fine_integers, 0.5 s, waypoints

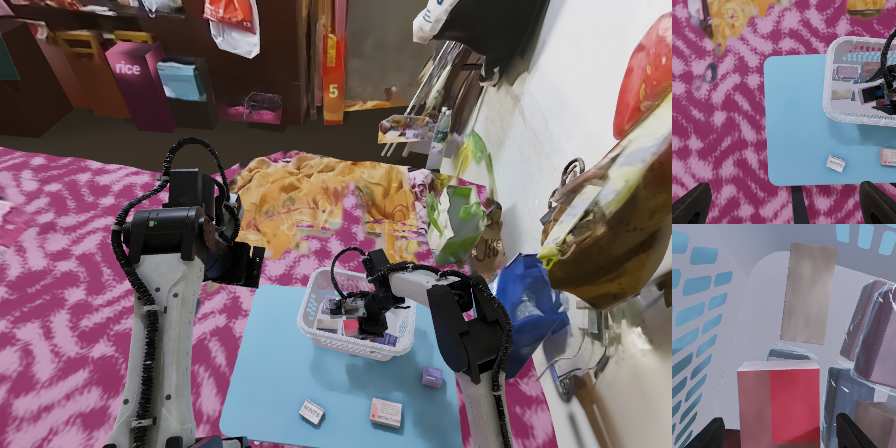R 371 19 58, -7 35 -93, 98 18 0, 69. L 277 269 403, 44 -2 -90, -3 -100 1, 94. Camera -81 64 934, 68 4 -73, 10 -99 3
37138,1915,5751,-18155,-21804,-3368,6918,27735,26908,40263,30445,-399,7146,9371

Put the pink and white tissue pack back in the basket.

38061,2406,17158,-18118,-21984,-4122,7066,27726,26899,40276,30444,-412,7150,9400
